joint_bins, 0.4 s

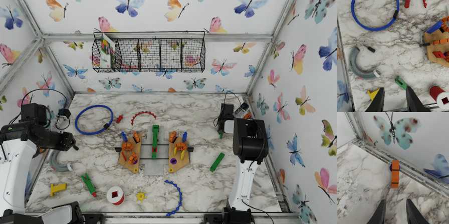R joints -5 126 71 12 43 29, 497 -458 50, 49 -71 -50, -82 -58 2, 32. L joints 13 68 72 -71 11 21, 249 335 234, 42 -7 -91, -17 -98 0, 32. Camera -122 -60 883, 63 0 -78, 0 -100 0

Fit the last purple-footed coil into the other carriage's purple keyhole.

128 128 129 127 127 130 89 128 128 128 128 128 128 89
